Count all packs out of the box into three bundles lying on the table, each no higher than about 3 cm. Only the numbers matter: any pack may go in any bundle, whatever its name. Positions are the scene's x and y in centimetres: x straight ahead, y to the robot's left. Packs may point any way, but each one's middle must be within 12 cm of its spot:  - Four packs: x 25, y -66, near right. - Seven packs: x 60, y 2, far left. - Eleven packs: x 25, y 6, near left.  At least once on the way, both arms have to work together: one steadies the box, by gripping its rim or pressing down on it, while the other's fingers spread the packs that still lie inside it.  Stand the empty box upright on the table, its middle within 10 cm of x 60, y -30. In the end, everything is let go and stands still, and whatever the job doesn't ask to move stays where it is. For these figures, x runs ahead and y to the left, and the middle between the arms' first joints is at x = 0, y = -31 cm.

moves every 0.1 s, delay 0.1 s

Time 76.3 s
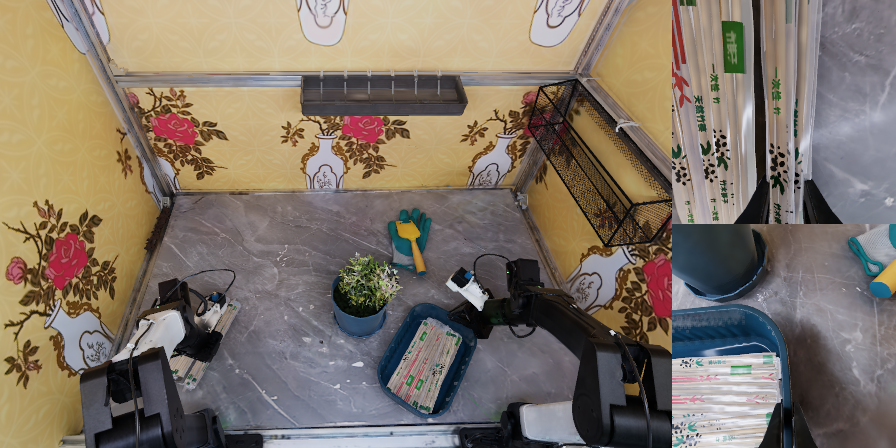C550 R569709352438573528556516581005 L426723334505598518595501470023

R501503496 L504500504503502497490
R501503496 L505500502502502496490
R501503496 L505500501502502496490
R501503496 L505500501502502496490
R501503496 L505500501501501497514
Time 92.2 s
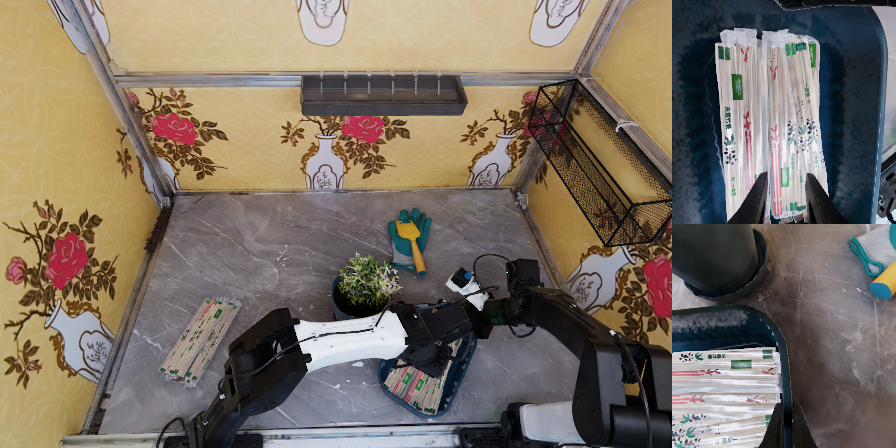C550 R569709352438573528556516582005 L553707325531594517581483444029

R501503496 L502502500
R501503497 L501502500
R501503497 L500503500
R501503497 L500503500
R501503496 L499503499
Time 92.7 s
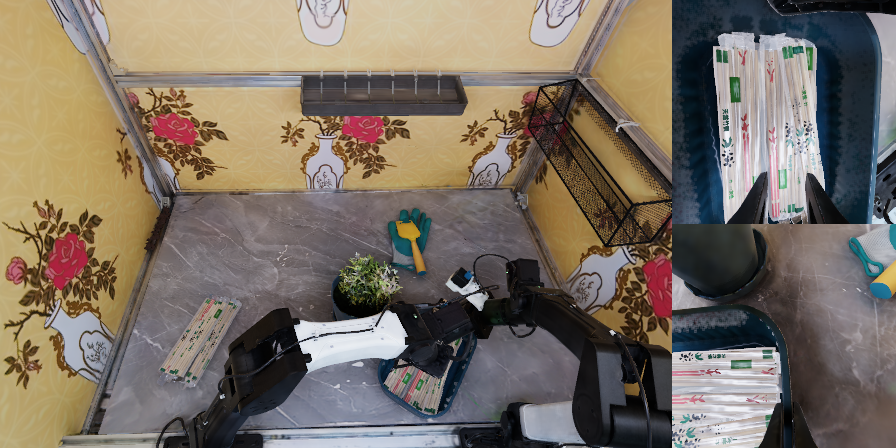C550 R569709352438573528556516582005 L554707325532593517581482445029

R501503496 L499503499
R501503497 L499503499
R501503496 L502504500499500504509
R501503496 L505506500500499507509
R501503496 L511509501500498512522
R501503496 L512515501500497518518
R501503496 L506524499500497519515
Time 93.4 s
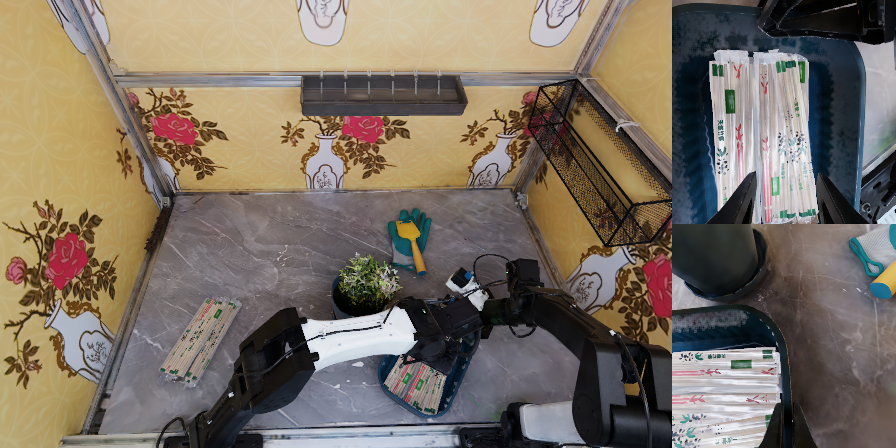C550 R569709352438573528556516582005 L558705327530594518583484446051

R501503496 L497530495500498519506
R501503496 L486531494499498516500
R501503496 L487527496500499511500
R501503496 L490519497500500508500
R501503496 L492514498501500506500
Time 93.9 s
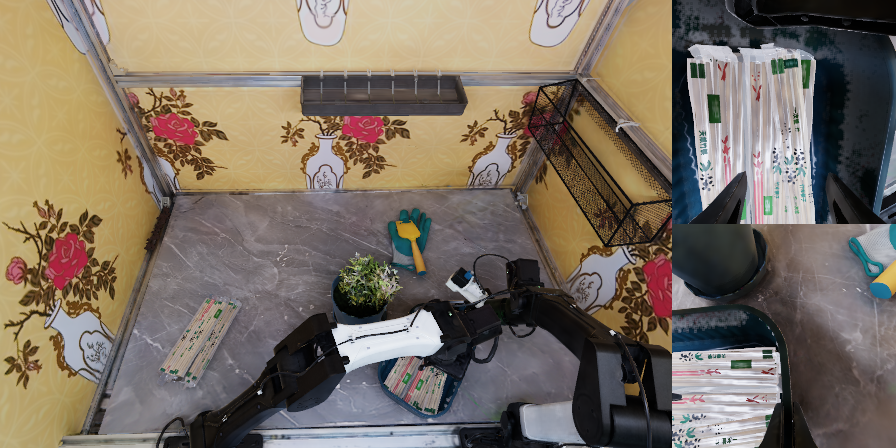C550 R569709352438573528556516582005 L561712327518597517585493448061

R501503497 L493513498501500506500
R501503497 L493513498501500506500
R501503496 L493513498501500506500
R501503496 L493513498501500506500
R501503496 L494512497500500505500
R501503496 L494508498500500504500
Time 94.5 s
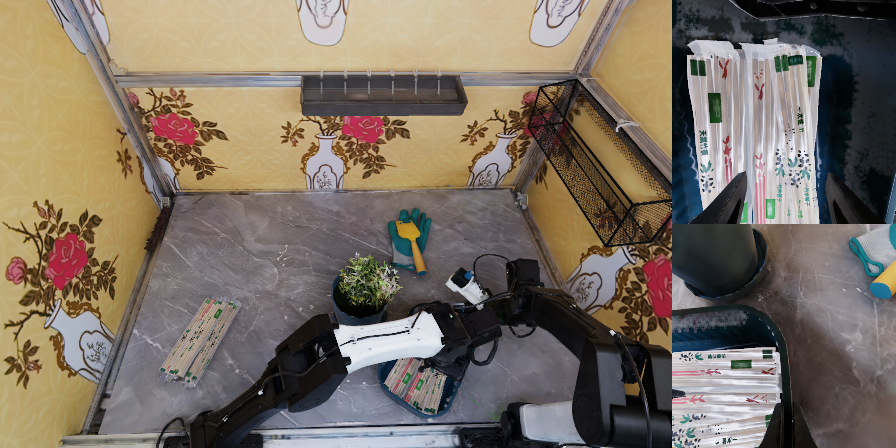C550 R569709352438573528556516582005 L560713327516597518585495448061

R501503496 L496504499
R501503496 L497501500
R501503496
R501503496
R501503496
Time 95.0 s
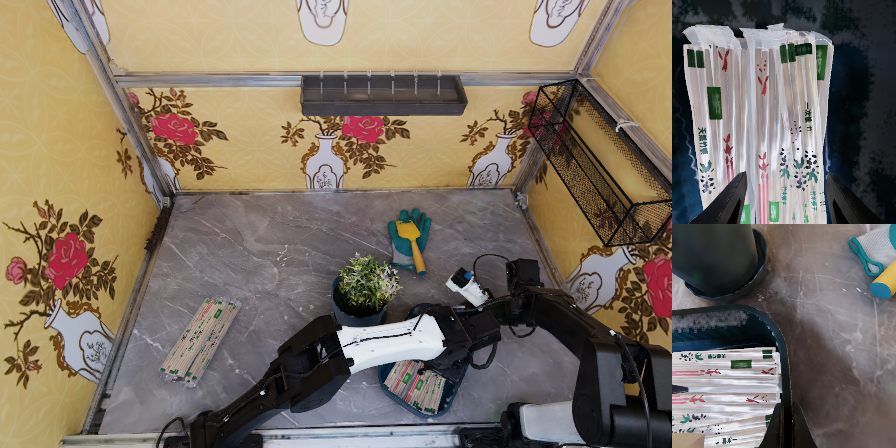C550 R569709352438573528556516582005 L559715327513597518585498448061

R501503496
R501503496
R501503496
R501503496
R501503496 L501498500
R501503496 L501498500
R501503496 L501502499499500499500
R501503496 L501507497498500500500
R501503496 L501512497
R501503496 L503515498
R501503496 L503518498
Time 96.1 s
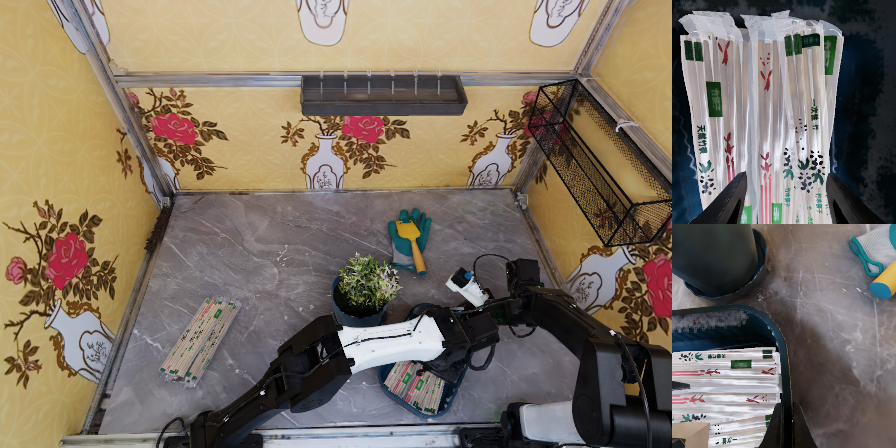C550 R569709352438573528556516582005 L558717326511598518586499448061

R501503496 L504517499
R501503496 L505515499
R501503497 L503514498
R501503497 L503514498
R501503497 L502514498
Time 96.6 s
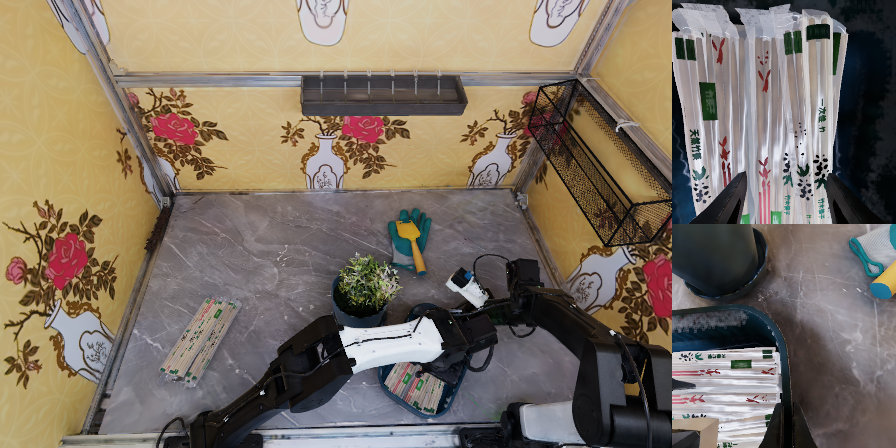C550 R569709352438573528556516582005 L558719326512598518586499448061

R501503497 L502514498
R501503497 L502514498
R501503497 L502513498
R501503497 L502513498
R501503497 L502513498
R501503497 L502513498
R501503496 L502513498
R501503497 L502513498
R501503497 L502513498
R501503497 L504503498499501498500
R501503497 L505493499500501495500
R501503497 L505485497499501494500
R501503497 L504477496499501493500
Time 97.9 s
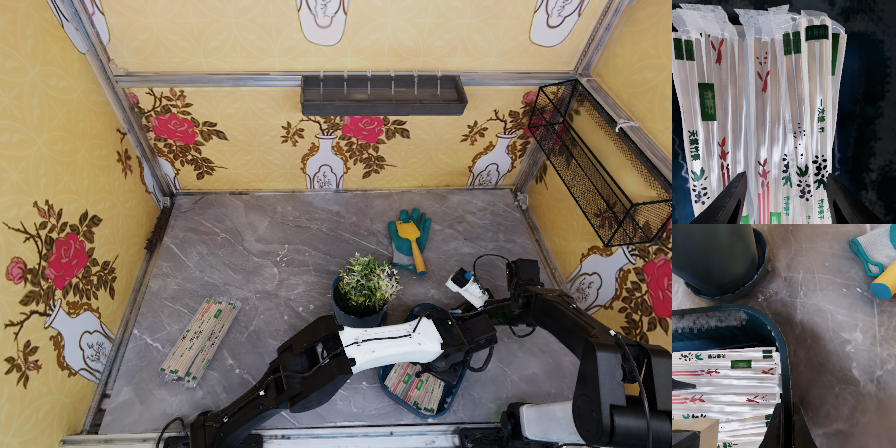C550 R569709352438573528556516582005 L558719326513597518586498448061

R501503497 L504474496499501493500
R501503497 L505472496499501493500
R501503497 L506478498499501494500
R501503497 L505486498499501496500
R501503496 L504495498498501498500
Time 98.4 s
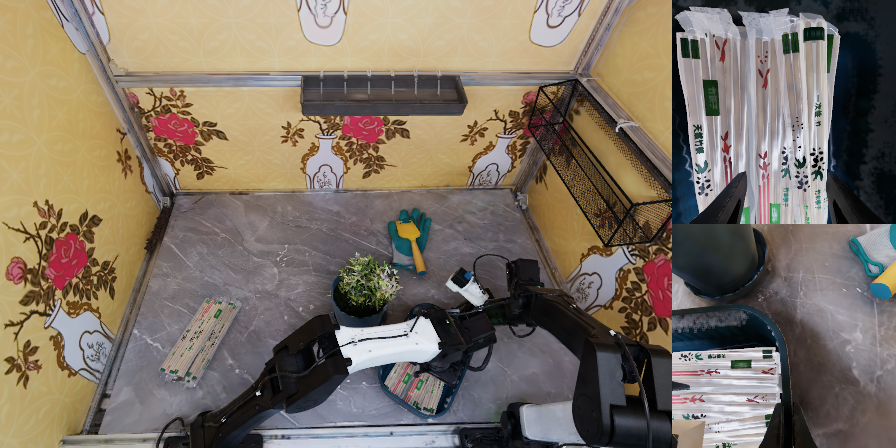C550 R569709352438573528556516582005 L558717326515597518586497448061

R501503497 L503502497498501500500
R501503497 L502505497
R501503497 L502508497498501501500
R501503497 L502508497
R501503496 L502508497
R501503497 L503505498
R501503497 L503503498
R501503496 L503503498
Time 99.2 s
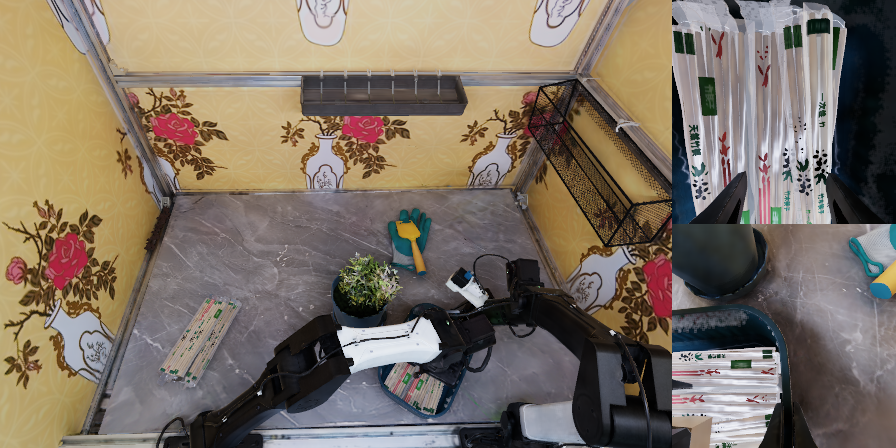C550 R569709352438573528556516582005 L558718326513598517586497448061

R501503496 L503502498
R501503497 L503501499
R501503497 L503500499
R501503497 L502498500
R501503496 L502497500
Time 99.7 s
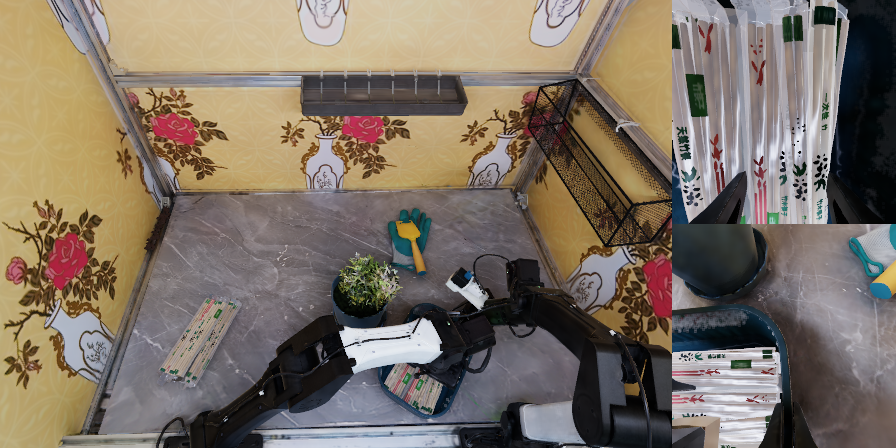C550 R569709352438573528556516582005 L558720325513598515585497448061

R501503497 L501497500
R501503497 L500497500
R501503497 L500498500
R501503497
R501503497
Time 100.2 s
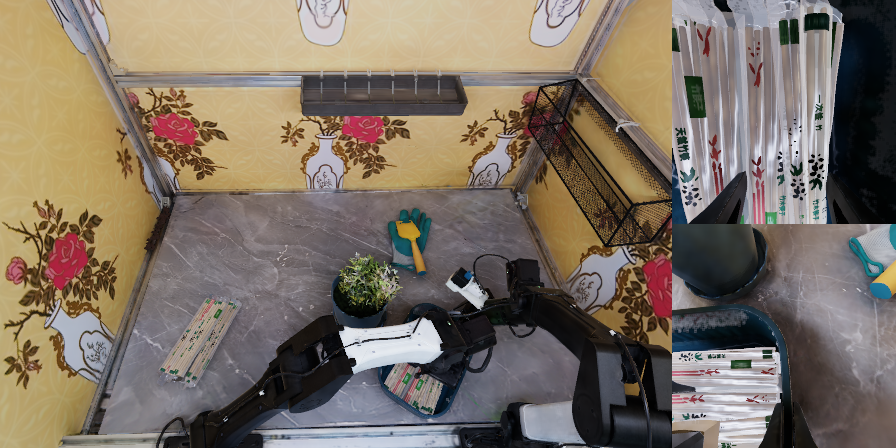C550 R569709352438573528556516582005 L558720325514598515585496448061

R501503496
R501503497
R501503497 L499503500500500501500
R501503497 L498507500
R501503497 L498510500499500502500
R501503496 L497513500499500503500
R501503497 L497514499499500503500
R501503496 L496515499499500503500
R501503497 L497513500499500503500
R501503496 L497511500
R501503496 L497511500
R501503497 L498509500
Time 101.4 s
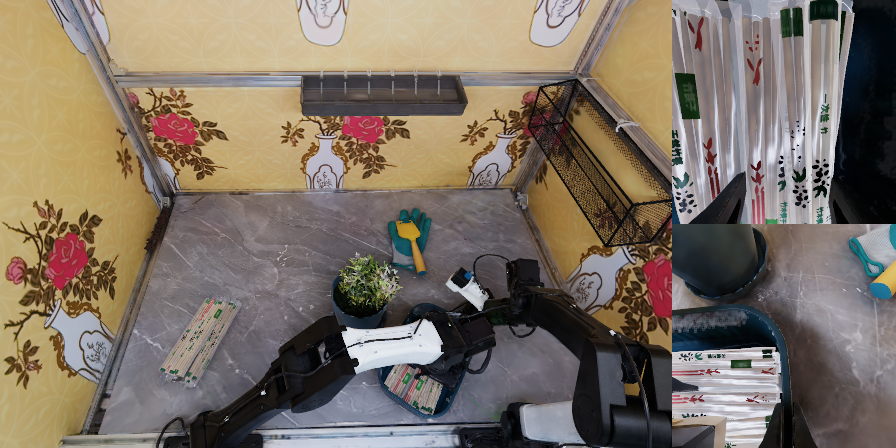C550 R569709352438573528556516582005 L558721325512598515585497448061

R501503497 L498509500
R501503496 L498509500
R501503497 L498508500
R501503496 L498508500
R501503496 L498508500
R501503497 L498508500
R501503497 L498508500
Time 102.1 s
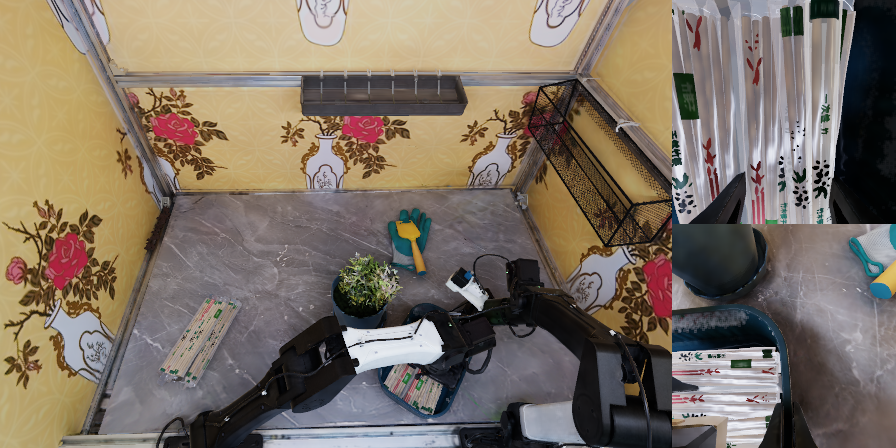C550 R569709352438573528556516582005 L558721325512598515585498448061

R501503497 L498508500
R501503497 L498507500
R501503496 L498507500
R501503497 L498508500
R501503497 L498508500
R501503497 L498506500499500501494
R501503497 L499505500500500501494
R501503497 L500505500499500500491
R501503497 L501504501499500500494
R501503497 L502504500499500499490
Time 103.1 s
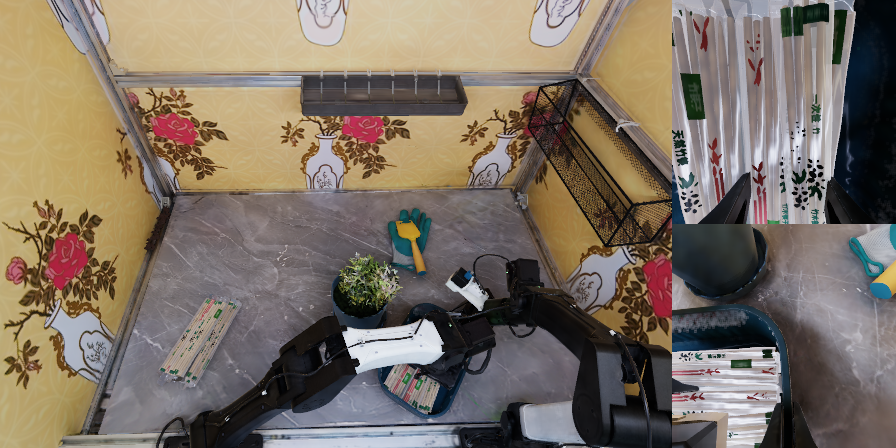C550 R569709352438573528556516582005 L557722325510598516585500448052

R501503497 L502504500499500499492
R501503497 L503504499499500499484
R501503497 L503504500499499499484
R501503497 L503504500499499499475
R501503497 L503504500499499499475
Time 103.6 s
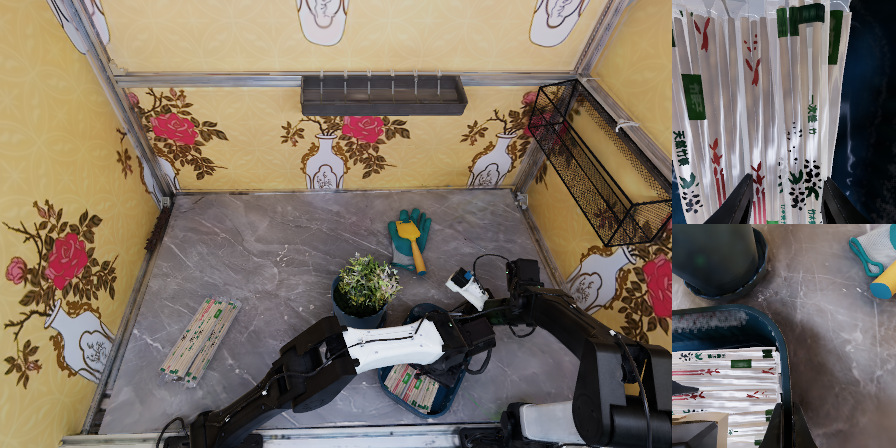C550 R569709352438573528556516582005 L557722325510598516585500448048

R501503497 L503504500499500499475
R501503497 L503504500
R501503497 L503504500
R501503497 L503504499
R501503497 L503504499
R501503496 L503504499
R501503497 L503504499
R501503497 L503504499
R501503497 L503504499
R501503496 L503504500
R501503497 L503504500
R501503497 L503504499
R501503497 L503504499
R501503497 L505493499499500496490
R501503497 L506482500500500494490
R501503497 L507471497501500492490
R501503497 L507461495502500489490
R501503497 L506456495502500488490
R501503496 L505452496502499488490
R501503497 L503443495503499492490
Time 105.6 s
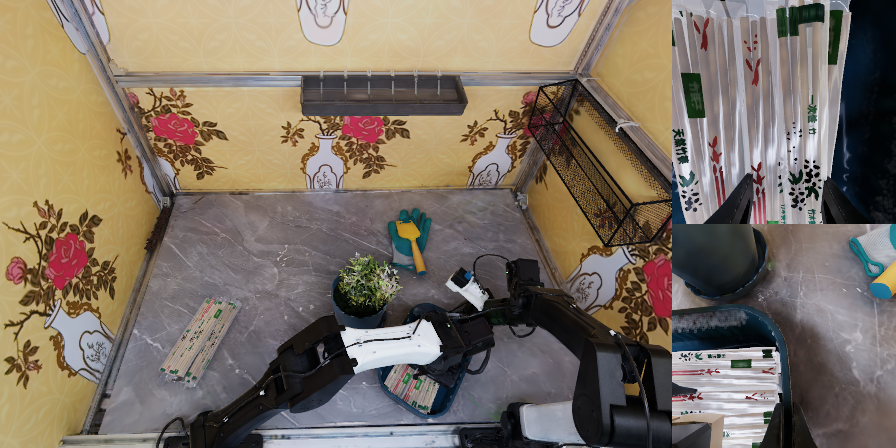C550 R569709352438573528555516582005 L557721325512598516585498447048

R501503497 L501436496504499496490
R501503497 L499429496505499498490
R501503497 L496428497505498500490
R501503497 L492441499506499502490
R501503497 L492451498505499502490
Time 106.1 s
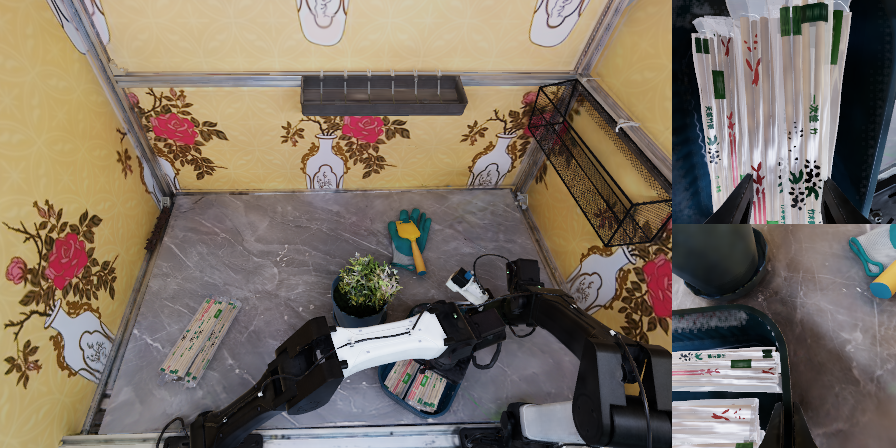C550 R569709352438573528556516582005 L559707323513598515585497448048

R501503497 L489470498504499504490
R501503497 L488481501504498504490
R501503497 L489485502504498503490
R501503497 L492482503504498501490
R501503497 L495480503504499499490
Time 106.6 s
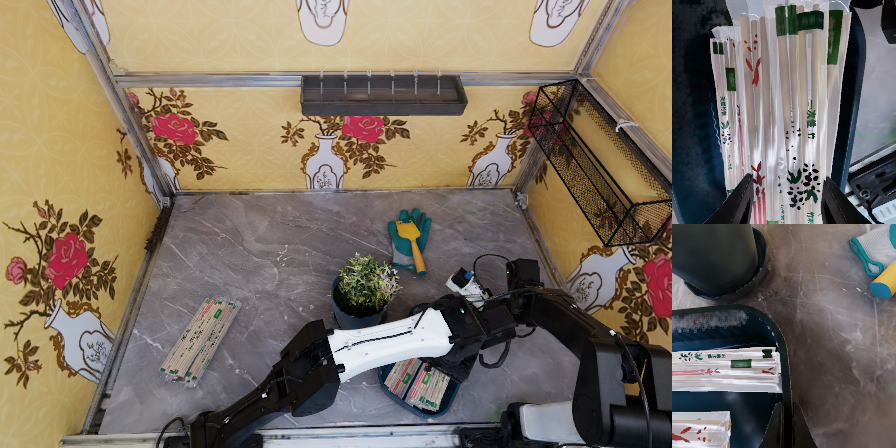C550 R569709352438573528556516582005 L558702322509598516585501447048

R501503497 L496479503504499498490
R501503497 L497480503504499497490
R501503497 L498481502503499497490
R501503497 L499482501502499497490
R501503497 L500483500502499496490
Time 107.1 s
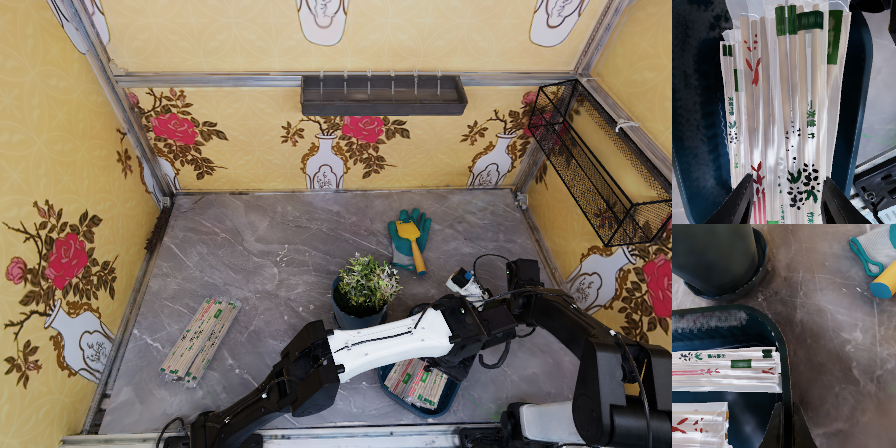C550 R569709352438573528556516582005 L557701323508598518585503447048

R501503497 L501486500501499496490
R501503497 L501491500
R501503497
R501503497 L501506500
R501503497 L501508500
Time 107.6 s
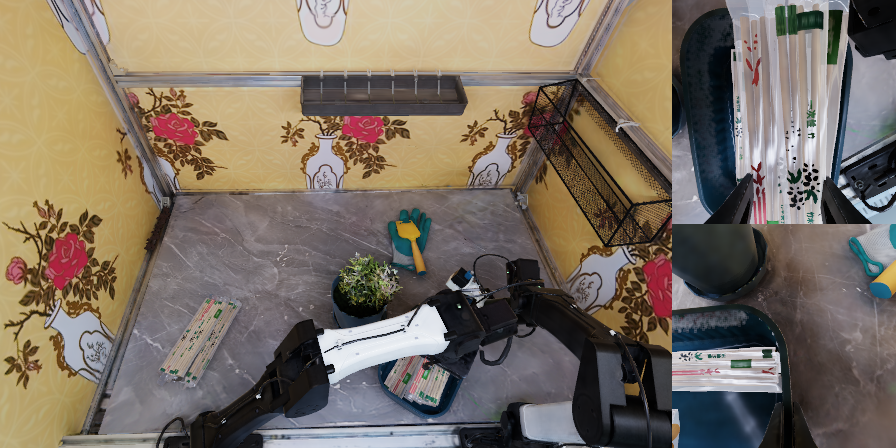C550 R569709352438573528556516582005 L556695323511597520585501448048

R501503497 L501508500
R501503497 L501508500
R501503497 L501507500
R501503497 L500507500
R501503497 L500507500
R501503497 L500507500
R501503497 L500506500
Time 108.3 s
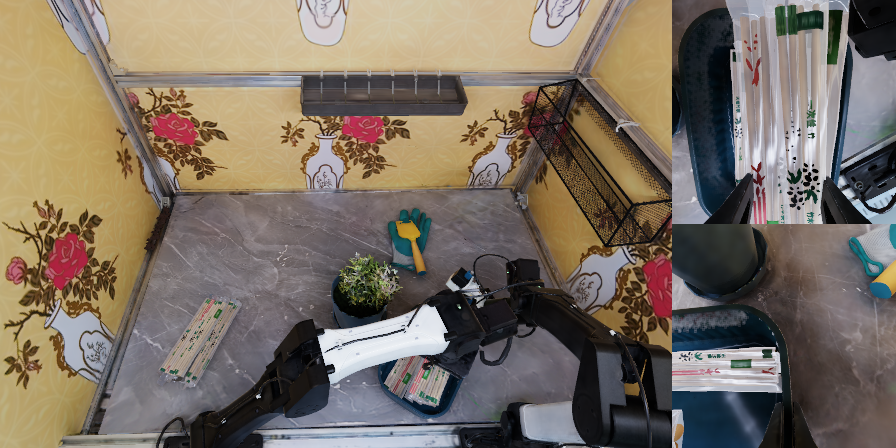C550 R569709352438573528556516582005 L557696323511597520585501448048

R501503497 L500505500
R501503497 L495499497
R501503497 L490493494
R501503497 L474484484500504501490
R501503497 L461472475500508499490
R501503497 L447456465501513496490
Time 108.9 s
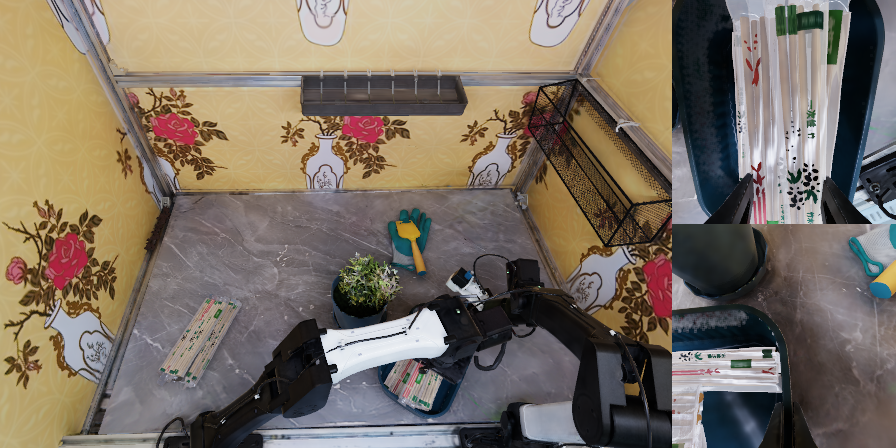C550 R569709352438573528556516582005 L551701320504598518585506447048

R501503497 L444443461502517491490
R501503497 L439447465502519490490
R501503497 L434457470501519491490
R501503497 L429470481500513494490
R501503497 L426477488500507496490
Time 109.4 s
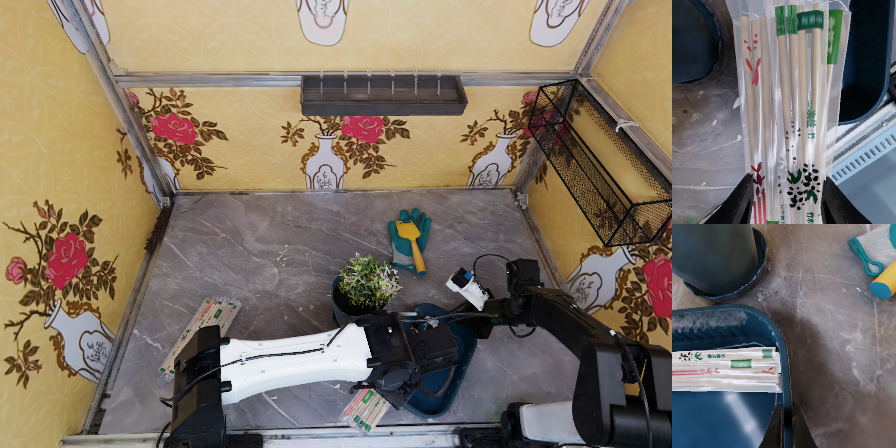C550 R569709352438573528556516582005 L524687306511598517575503434048

R501503497498500499514 L424482497500502496490
R501503498498500499512 L419485504500499498490
R501503498498500499527 L417490516500498499490
R496493504503499503517 L418494522500499500490
R495476512512498504520 L425501533500499501490
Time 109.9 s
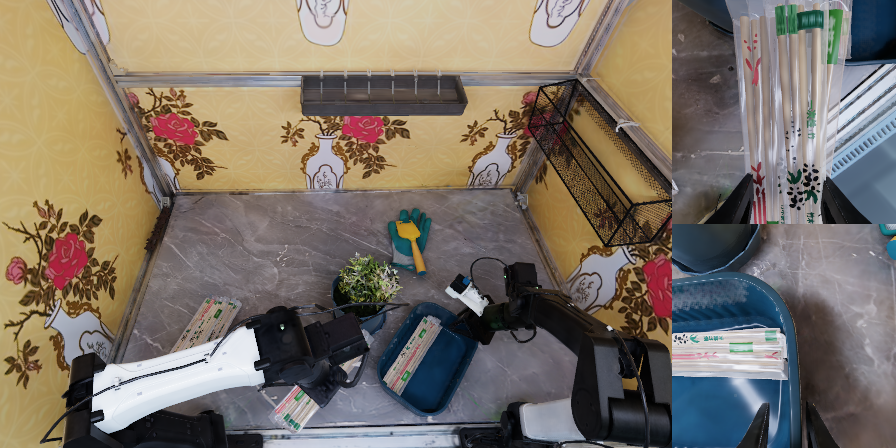C550 R571714349443579523558519579029 L493682307514597518577500436048

R494465516518498504511 L432505539500499501490
R494453516519498504506 L444510548499499501490
R494448514516497504500 L454512554500499500490
R494450512511497505500 L467514562501500498490
R493452512509497505500 L476515570503500497490
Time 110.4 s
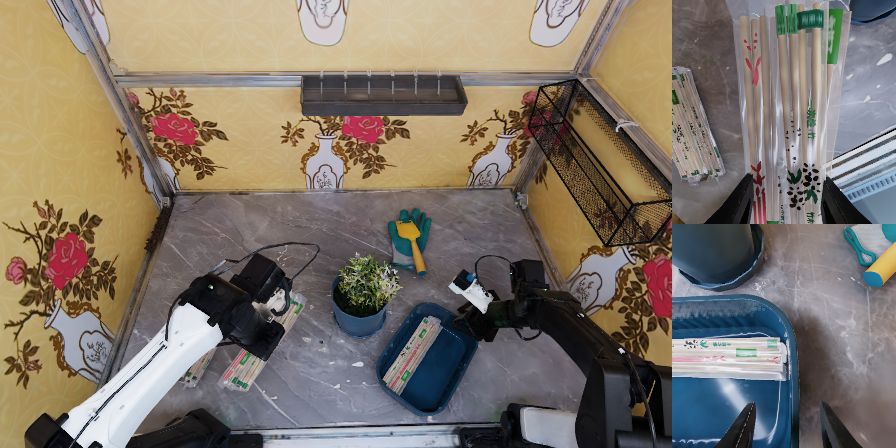C550 R572706350444577530558511580044 L464686327507598517588502453048

R491463507507501505500 L480514576505499496490
R489472503505504504500 L482509582508497496490
R485479500502512503500 L482504587510495496490
R483484498499520501500 L481503588510494496490
R481488495496528500500 L479504587509493497490
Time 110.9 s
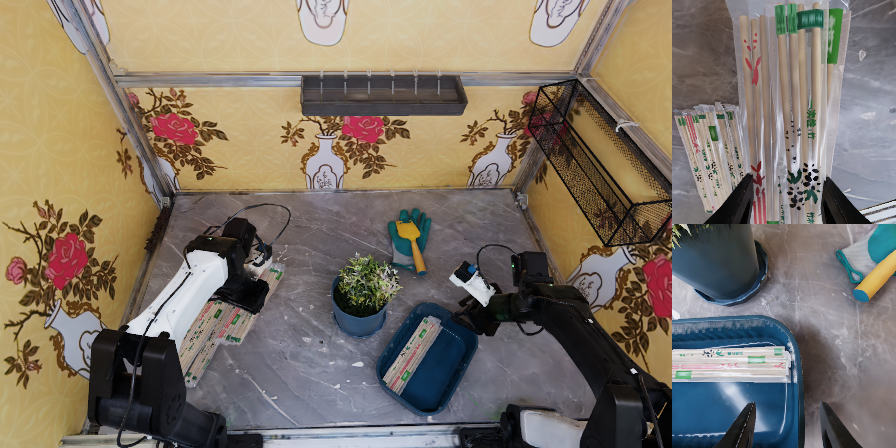C550 R570699350445577532561511579044 L453697351505599513593500463048

R482488497495535500500 L477506585508492497490
R483488500494540500505 L476506584508491498490
R485489501494544500505 L475507583507490498490
R486489501494546500500 L475506580506489498490
R486487500494548500500 L475506576505488498490
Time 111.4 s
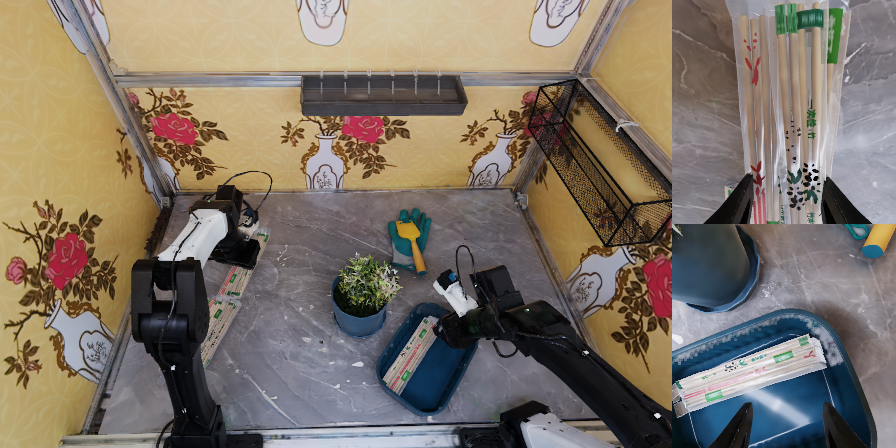C550 R561700341466587535585512551048 L441705387503598518597501477048

R485484501495548500500 L478509561503488498490
R484483502496549501500 L481511548501489499490
R483485499496549501505 L486515530499491499490
R483486496495548501505 L489516521499494499490
R482487494495547501500 L492519511499496499490
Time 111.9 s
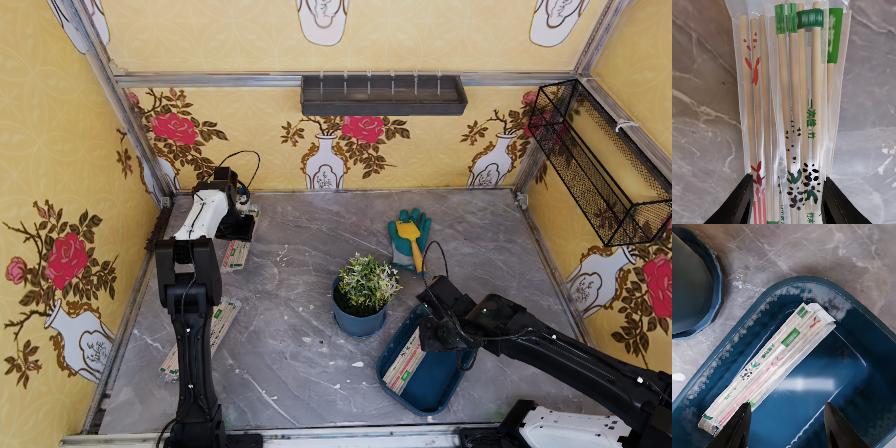C550 R555701335494594532600505504052 L433714411502597522599500490048

R481489493494546501500 L493520509
R484492493495543501500 L494517508
R487495493495540501500 L495515509503499500490
R490510494498529503500 L496509506503499500490
R489523495501519506500 L496505505
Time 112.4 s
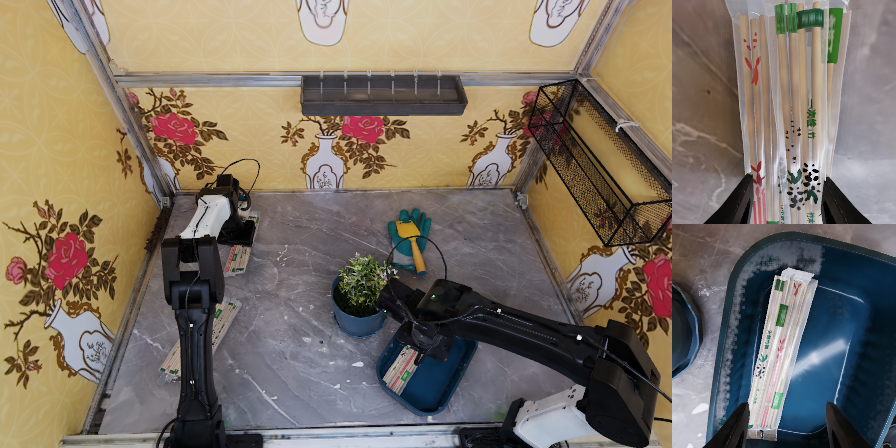C550 R549702332514597521590496457053 L432722412502598520600500492048

R490534497503510507500 L496501505
R488540501504506509500 L496501505
R483532507505504510500 L496501505502499500514
R480523510505503511500 L496501505502499500511
R478510511505502511500 L496494506504499500509
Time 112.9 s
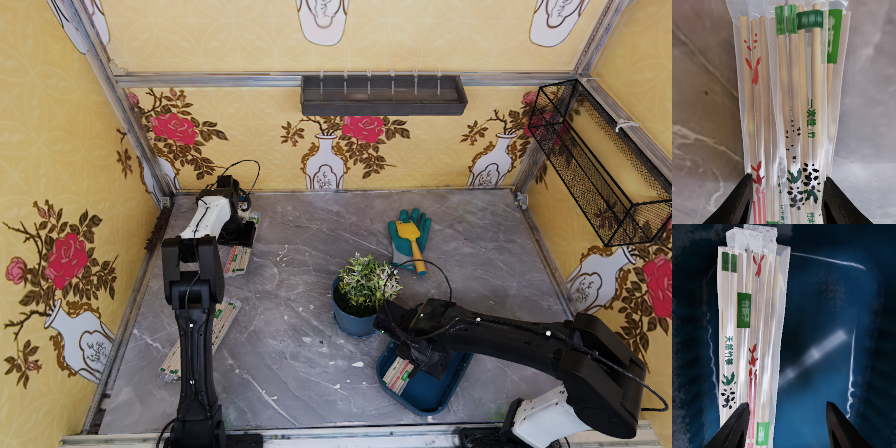C550 R552716328518597518584494447053 L432722413502598521600500492054

R480502509504501510500 L497487504504499500500
R483498507503501508500 L499473503505499500500
R485498506503501507500 L500460504507500500500
R487498505502501507500 L500456499507500500500
R487498504502501506500 L500453494507500500500
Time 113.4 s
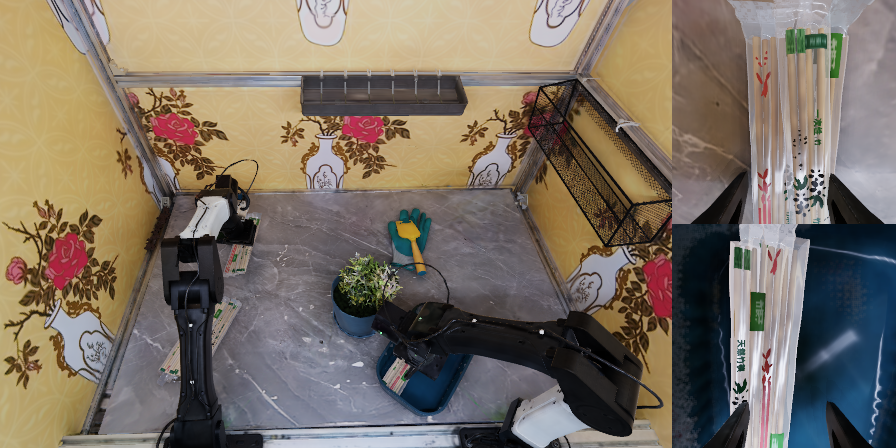C550 R550718330515597520584499446053 L431722415501597524600500493059

R489498503501500505500 L501447484506500500500
R492498502501500504500 L501445478506500500500
R494498501 L501448476505500500500
R496498501 L502450477505500500500
R498498500 L501458482504500500500
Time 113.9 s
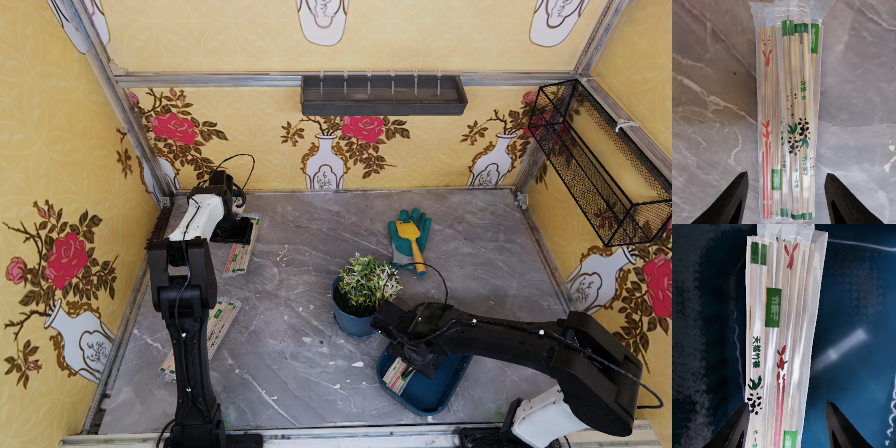C550 R547718330511597522584503446053 L431711408501596526600501493059

R499498501 L501466484503500500500
R499498501 L501474488
R499497501 L501479490
R499498501 L501479493
R499498501 L501479494
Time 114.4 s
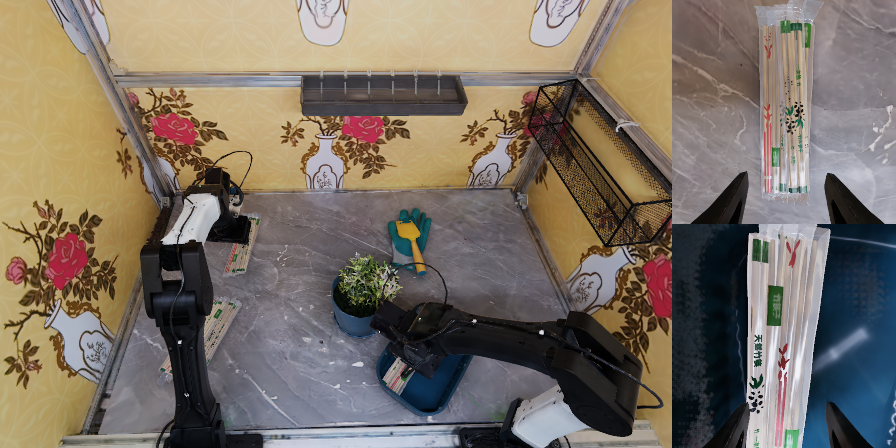C550 R547718330510597521584503446053 L431706405501596528600501493059

R499498501 L501480495
R499498501 L500486497
R500498501 L500494498
R500498500
L500503500
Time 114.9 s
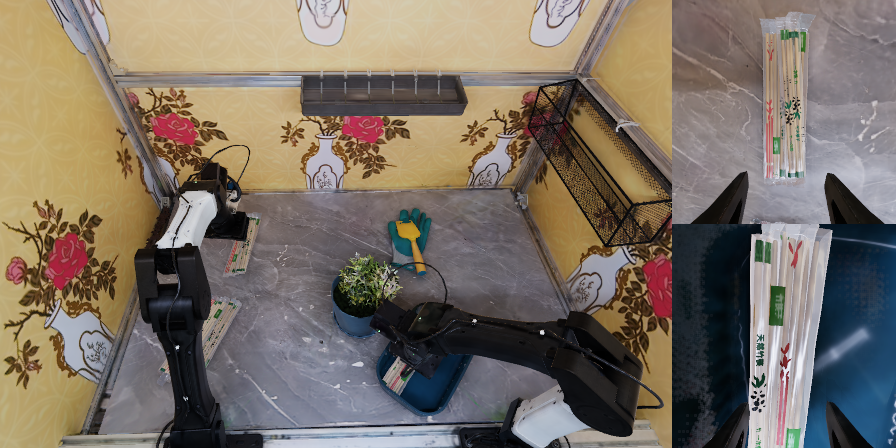C550 R547718330510597522584504446053 L432700403501595530600501493059

L500503501
L500503502
L500502502
L500502502
L500502502
L500502502
L500502502
L500502502
R500501502500502499500 L500502502
R500501504501504499500 L500502501
R499502505501506499500 L500503501
R501504505501507498500 L500504500
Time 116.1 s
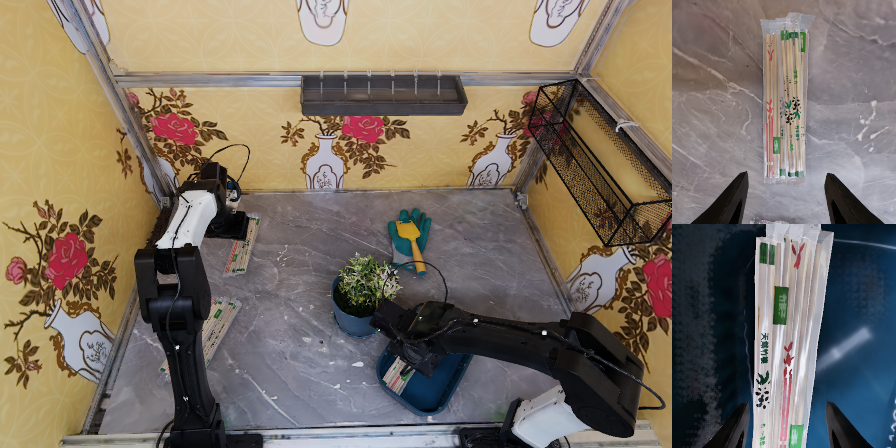C550 R546717331509597522583505445053 L432700403501595530600501493059

R503512504501506497500 L500504500
R504519503500504496500 L500503500
R504523502500503497500
R504525502501502497500
R505521501501502497500
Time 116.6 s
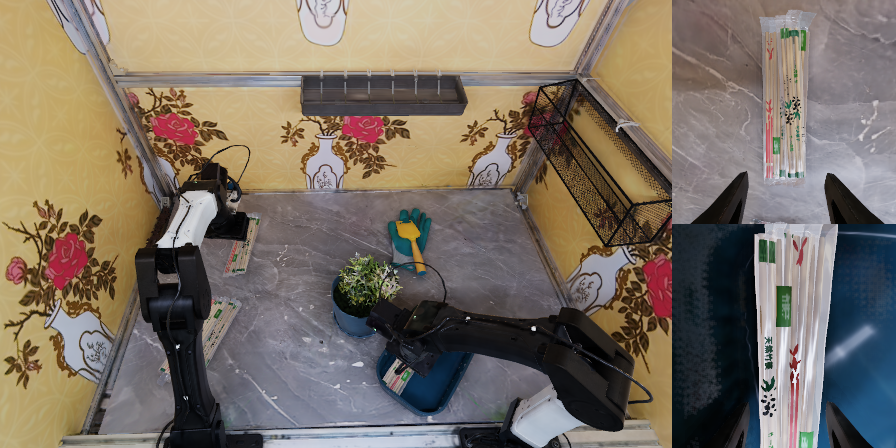C550 R545719331510597522581505441053 L432701403501596530600501493059

R504515502
R504511502
R504509502
R505509501
R505510501
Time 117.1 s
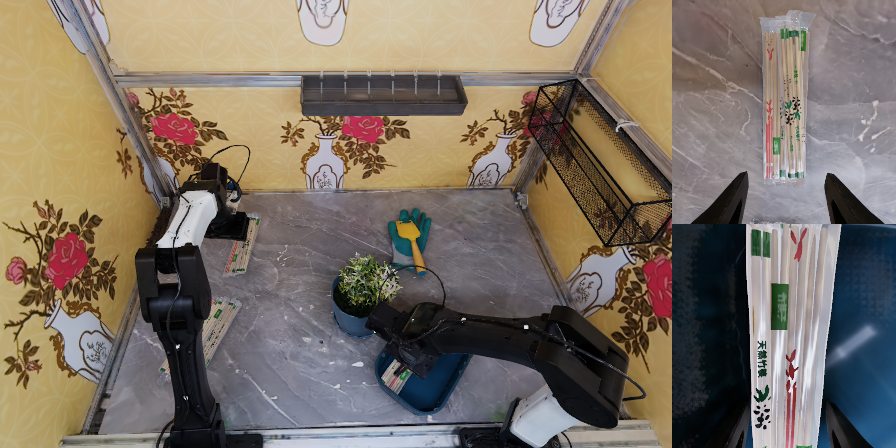C550 R545721332510597522580505440053 L432701403501595530600501493059

R505509500
R504507500
R504507500
R504507500
R504507500
R505507500
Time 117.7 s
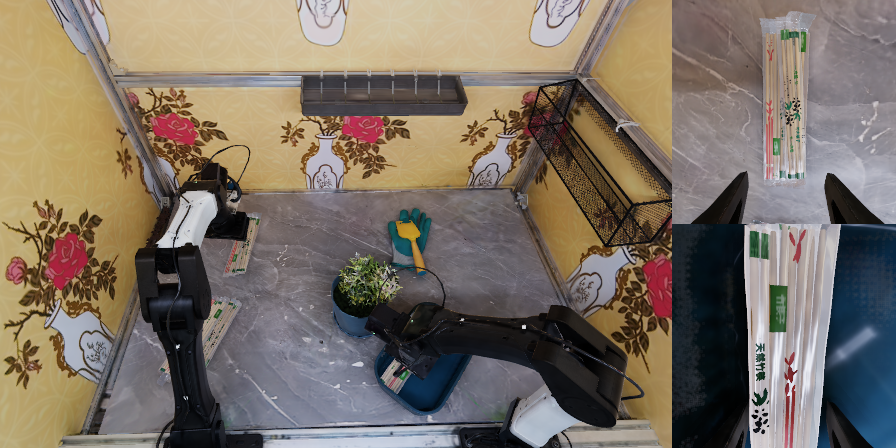C550 R546722332511597523580505440053 L432701403501595530600501493059

R505507500
R505507499
R504507499
R505507499
R505507499
R506507499499500498494
R507507498498500497494
R507507498498500497490
R505507499499500498494
R504506500499500498488
